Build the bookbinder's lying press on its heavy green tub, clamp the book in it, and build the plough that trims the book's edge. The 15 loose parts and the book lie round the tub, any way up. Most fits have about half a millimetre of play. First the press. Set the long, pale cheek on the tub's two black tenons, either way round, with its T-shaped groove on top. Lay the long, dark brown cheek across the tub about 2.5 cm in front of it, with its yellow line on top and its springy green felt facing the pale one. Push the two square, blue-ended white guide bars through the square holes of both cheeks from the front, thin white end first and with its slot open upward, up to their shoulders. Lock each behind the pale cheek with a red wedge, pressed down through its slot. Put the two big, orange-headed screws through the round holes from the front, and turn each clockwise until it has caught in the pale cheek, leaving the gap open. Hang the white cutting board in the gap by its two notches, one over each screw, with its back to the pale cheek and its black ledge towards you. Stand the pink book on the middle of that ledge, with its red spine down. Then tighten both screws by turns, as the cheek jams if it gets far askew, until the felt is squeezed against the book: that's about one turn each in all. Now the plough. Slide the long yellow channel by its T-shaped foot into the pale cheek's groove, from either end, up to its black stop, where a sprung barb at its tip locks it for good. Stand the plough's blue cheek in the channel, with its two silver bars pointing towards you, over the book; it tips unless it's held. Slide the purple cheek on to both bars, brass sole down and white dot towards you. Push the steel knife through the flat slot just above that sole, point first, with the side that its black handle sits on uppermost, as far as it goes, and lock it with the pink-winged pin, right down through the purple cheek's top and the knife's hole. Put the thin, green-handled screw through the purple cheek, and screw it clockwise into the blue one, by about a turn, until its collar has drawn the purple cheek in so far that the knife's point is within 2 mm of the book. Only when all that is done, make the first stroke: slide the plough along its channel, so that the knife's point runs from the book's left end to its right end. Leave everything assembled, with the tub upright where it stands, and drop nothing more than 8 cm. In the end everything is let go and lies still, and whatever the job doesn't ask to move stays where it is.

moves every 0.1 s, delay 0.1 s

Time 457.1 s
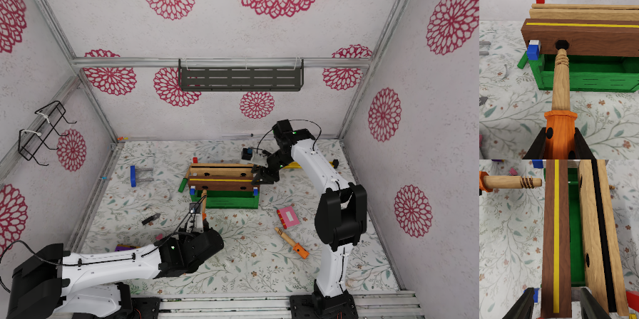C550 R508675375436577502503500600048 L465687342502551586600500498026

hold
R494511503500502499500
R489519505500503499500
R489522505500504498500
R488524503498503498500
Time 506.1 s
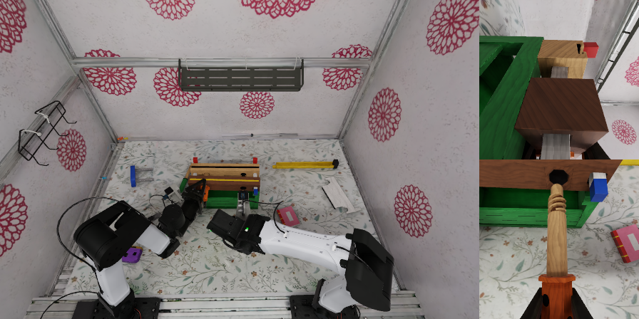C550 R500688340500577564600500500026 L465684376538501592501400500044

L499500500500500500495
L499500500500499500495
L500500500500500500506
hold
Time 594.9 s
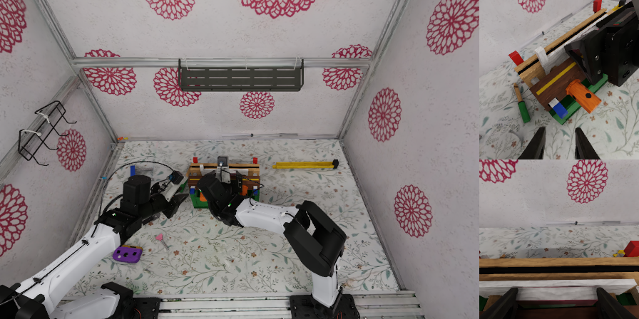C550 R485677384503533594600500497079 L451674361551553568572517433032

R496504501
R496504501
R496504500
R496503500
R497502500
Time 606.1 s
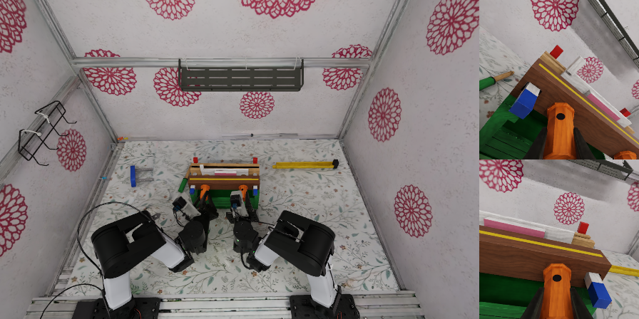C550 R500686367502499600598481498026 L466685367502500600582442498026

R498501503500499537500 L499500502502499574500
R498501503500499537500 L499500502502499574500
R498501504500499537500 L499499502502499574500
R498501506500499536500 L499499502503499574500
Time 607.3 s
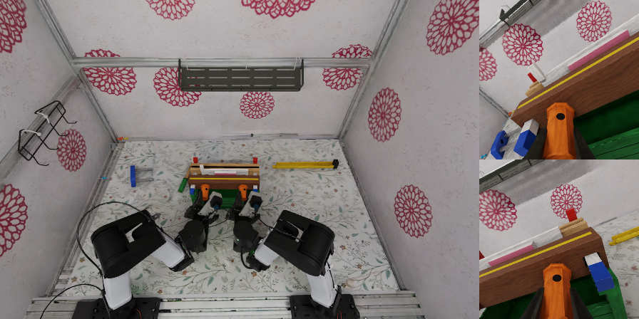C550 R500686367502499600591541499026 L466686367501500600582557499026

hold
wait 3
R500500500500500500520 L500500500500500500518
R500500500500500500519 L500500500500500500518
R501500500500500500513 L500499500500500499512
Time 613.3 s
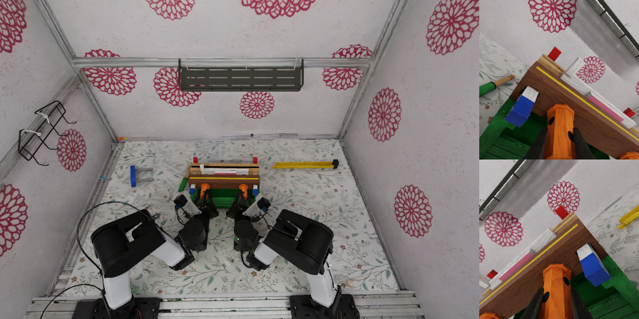C550 R500686368502498600570571499026 L466685368502500600582443499026

R499499502501499542500 L499502500500499542500
R499499503501499541500 L499502502501499542500
R499499503501499541500 L499502503501499543500
R499499503501499541500 L499502505501499543500
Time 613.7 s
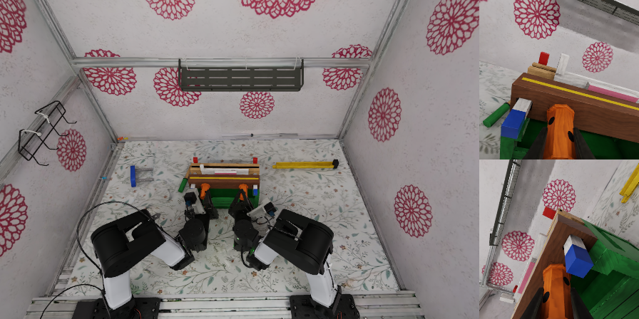C550 R500686368503499600537593500026 L466685368502500600598479498026

R499499502501499541500 L499502504501499542500
R499499502501499541500 L499502503501499542500
R499499502501499542500 L499502502501499542500
R500500500500500500500 L500500500500500500500
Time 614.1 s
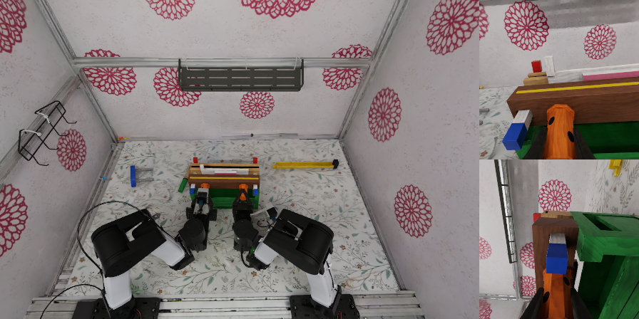C550 R500686368503499600501600501026 L466685369502500600599516498026

R500500500500500500500 L500500500500500500500
R500500500500500497500
hold
hold
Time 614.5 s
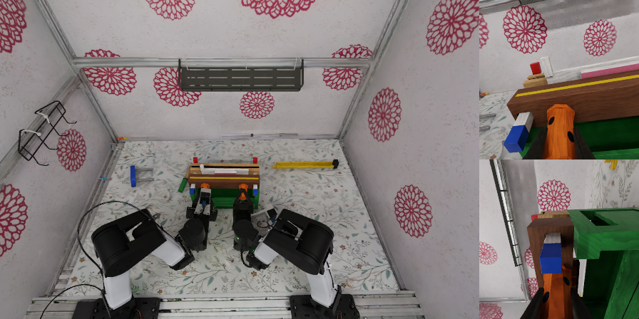C550 R500686368503499600496600501026 L466685369502500600598522498026

R500500500500500499520
R500500500500500499520
R500500500500500499513
hold
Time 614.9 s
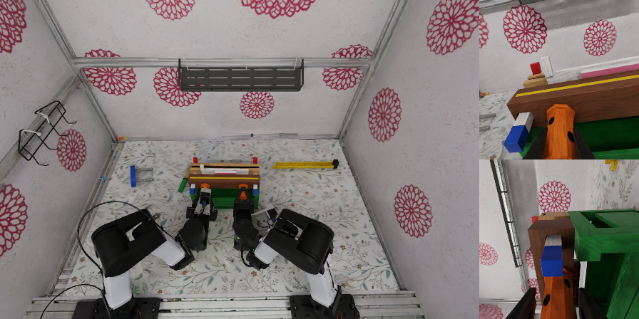C550 R501685368503499600495600502044 L466685369502500600598522498026

R499501499
R499501499
R499501499499500486500
R499501499499500474500
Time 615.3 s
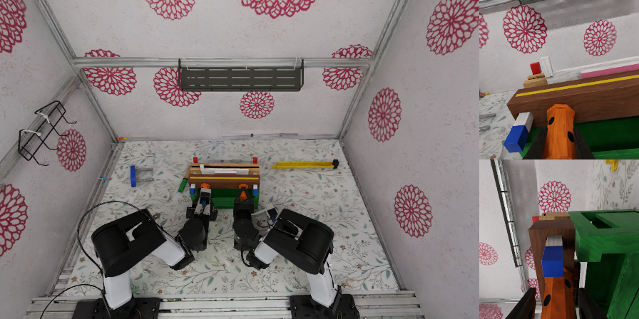C550 R501685369503498600497600502044 L466685369502500600598522498026

R499501499498501464500
R499501499498501458500
R499501499498501455500
R499501500498501454500
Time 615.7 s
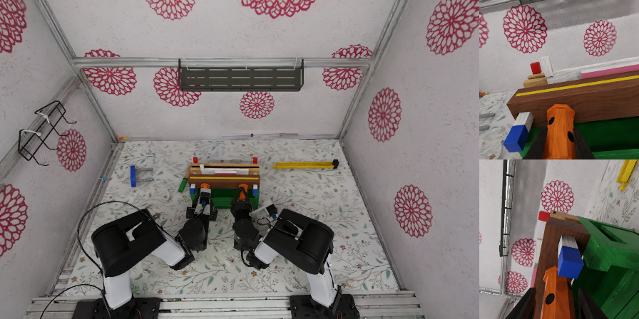C550 R501685369503498600529596501044 L466685369502500600598521498026

R499501500498501454500
R499501500498501453500
R499501499498501453500
R499501499498501453500
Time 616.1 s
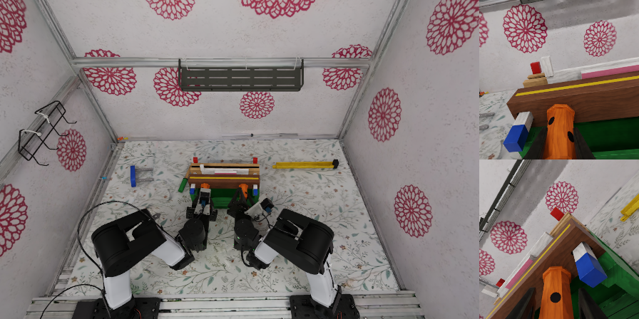C550 R501686369503498600567574499044 L466685369502500600598520498026

R499501499498501453500
R500501500498501453500
R499501500498501454500
R499501500498501454500
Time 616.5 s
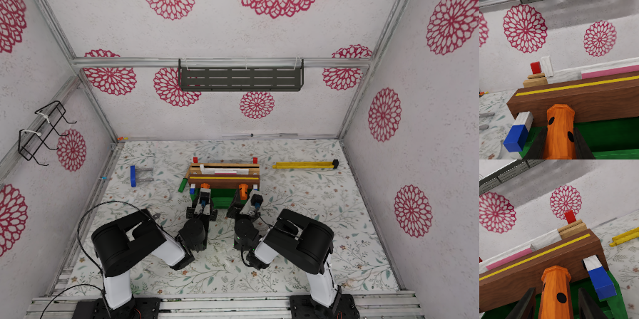C550 R501686369503498600593537498044 L466685369502500600598520498026

R499501499499500467500
R499501499499500479500
R499501499499500490500
R499501499500500496500
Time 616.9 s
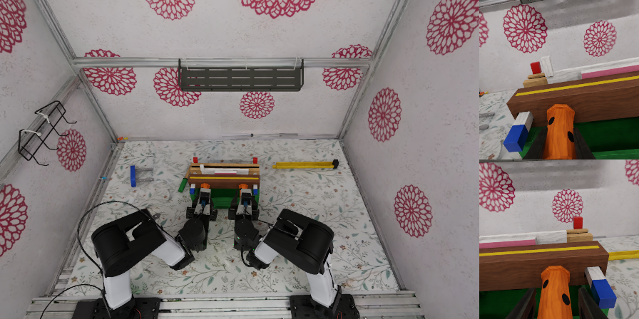C550 R501686369503498600600506497044 L466685369502500600598520498026

hold
hold
hold
hold
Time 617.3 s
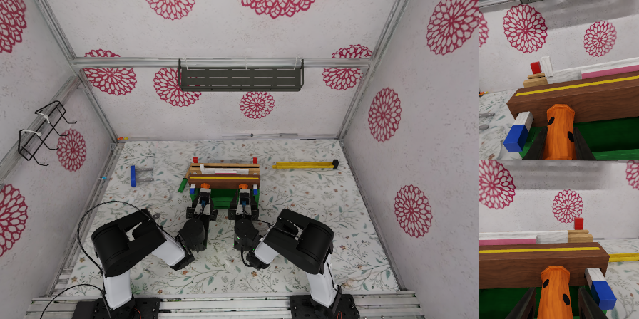C550 R501686369503498600600503497044 L466685369502500600598520498026

R500501500500500501494
R500500502500500501494
R500500502500500501488
R500500501500500501488
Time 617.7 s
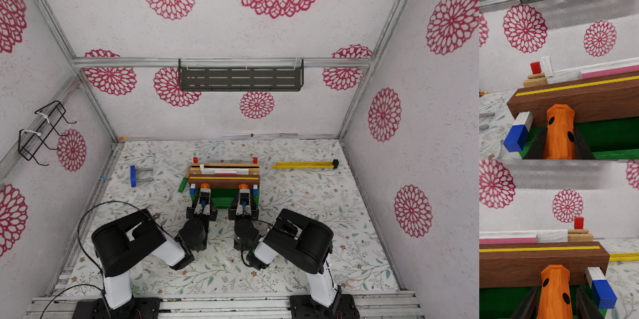C550 R501686369503498600600503497037 L466685369502500600598520498026

R499500501500500501488
R499499501500500501488
R500499501500500501488
R500499500500500501494
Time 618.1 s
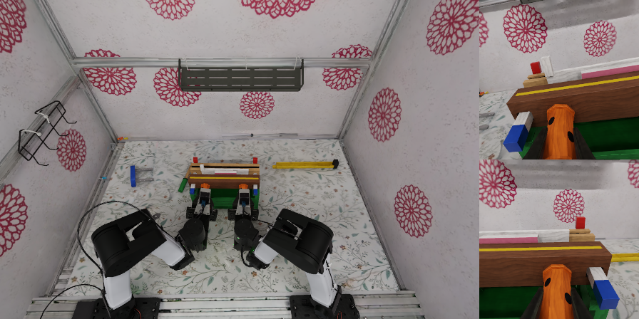C550 R501686369502498600600503498026 L466685369502500600598520498026

R500499500500500501494
R500499504500500512494
R500499505501499523504
R500500500500500500500
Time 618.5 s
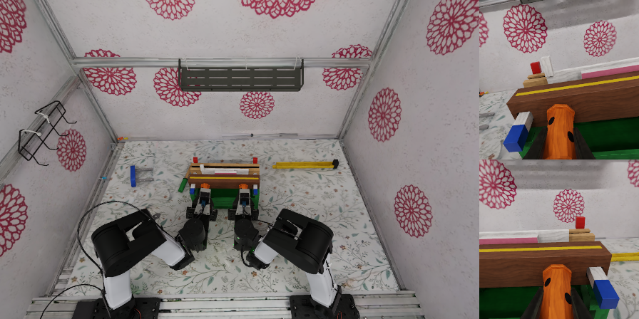C550 R501686369502498600600506498026 L466685369502500600598520498026

R500500500500500500500
hold
hold
R500500500500500498490 L500500500500500500520
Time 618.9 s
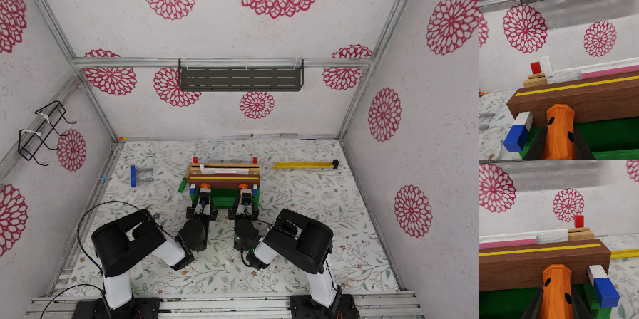C550 R501686369502498600600509498026 L466685369502500600598520498026

L500500500500500500520
L500500500500500500513
hold
hold
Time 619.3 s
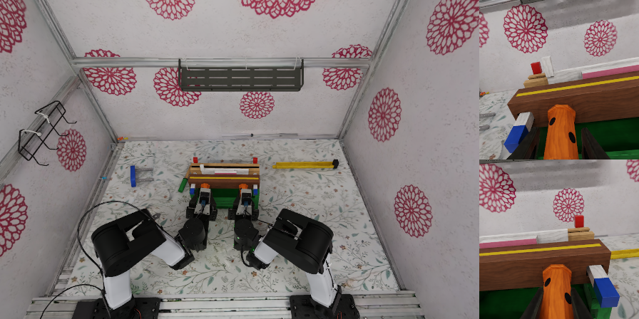C550 R501686369502498600600509498026 L465685369501500600598521499045

hold
R500500500500500499518 L497498485500499498500
R500500500500500499518 L493497471501497497500
R500500500500500500513 L492497472501497497500
R503500486500501501500 L496494474501499498500
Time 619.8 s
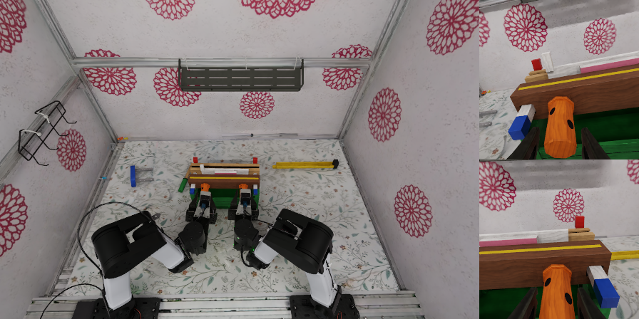C550 R501686369502498600600507498042 L466686365502501600598522498045

R506499471500503501500 L500492478500501499500
R506501460499503497500 L499494483
R504498456498503494500 L499497488
R499481466498502491500 L495501495
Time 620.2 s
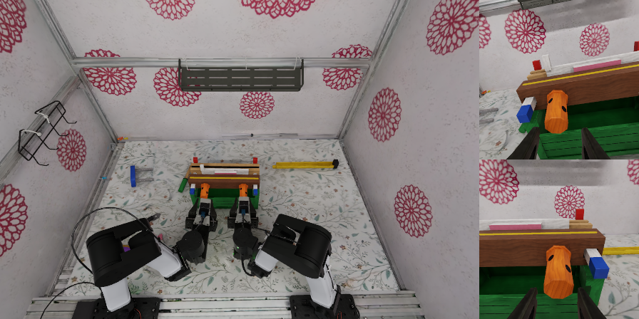C550 R500688361501500600600502499042 L467684359504499600598521497045

R495470474497502488500 L494503496
R497474484497502489500 L494503496
R498475488495500483500 L495502497
R501479491493499476500 L496501497
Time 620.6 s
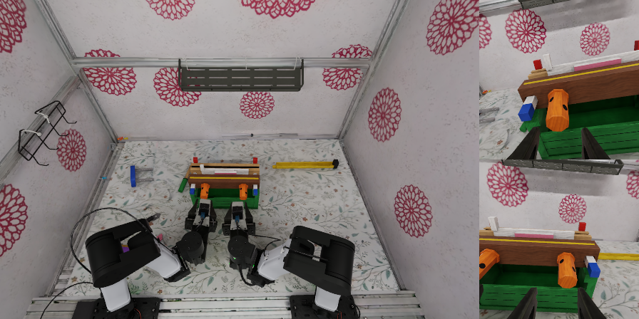C550 R497679353499500600600495501042 L466685358503500600598522497045

R505476495491497472500 L498499498
R507474500491496471500
R510484506490496469500
R512493509488496467500
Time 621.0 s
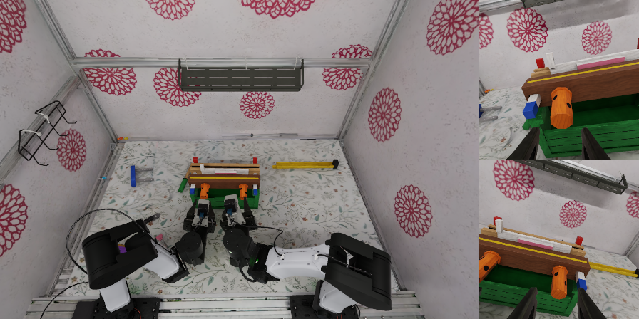C550 R497668351497506600596474505042 L465684358502500600598522498045

R515500513487496467500
R516499514487495469500
R517499516487495471500
R518500517486494473500
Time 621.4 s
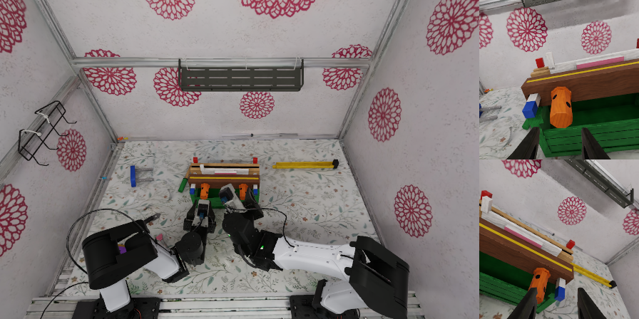C550 R501666357498518598584447511042 L465685358503501600598522497045

R518502518485493474500
R519504518485493475500
R520507518484492476500 L508495493498508503500
R520510519482492477500 L516491486496516506500
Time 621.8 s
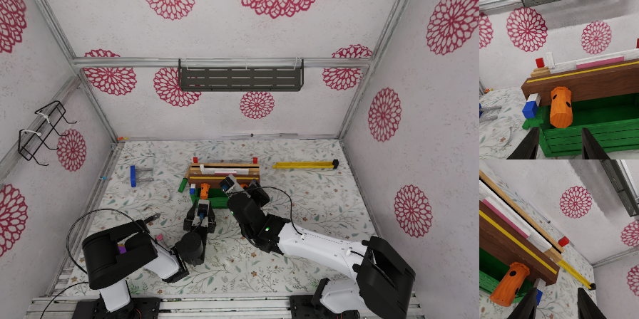C550 R507666365501531595566429523042 L465685358503501600598522497045

R522511519481491478500 L523481495494521508500
R523513519480490479500 L529478508493524510500
R516513510484491484500 L525490512493519511500
R518513509483490486500 L528496519491519512500
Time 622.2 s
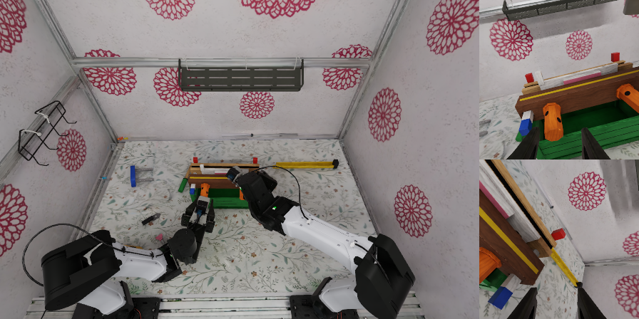C550 R516668373504546589549422538042 L469675357518502598596523481045

R521513511482490486500 L532499522489521513500
R516509509486492490500 L526499518491517510500
R522509510485491491500 L521497516493514507500
R525512510482489490500 L518502514492512506500
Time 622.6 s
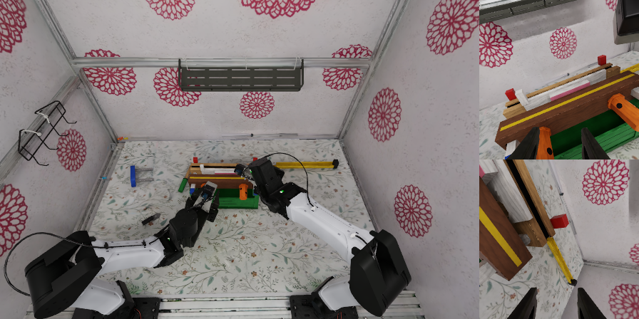C550 R523671378506558581536423553042 L475672363531512594590527467045

R518509508485490493500 L514502513494509505500
R524509508484490494500 L510499510497506502500
R525512505482488495500 L508502504498504502500
R521510504484489496500 L507502503499503502500
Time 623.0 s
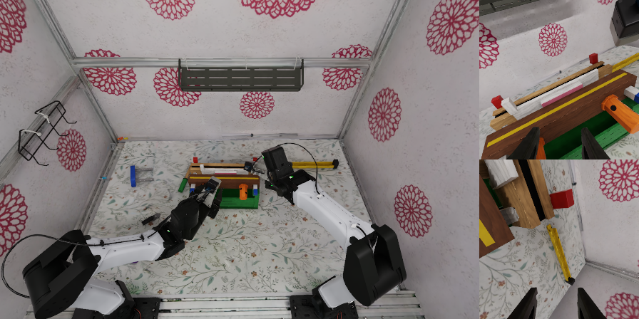C550 R531673383505569572525429566042 L478672366537518591587528459045

R527510505484488498500 L505500504
R528511502482486499500 L505498505
R523509501483486501500 L504498505
R527509501484486503500 L503499504
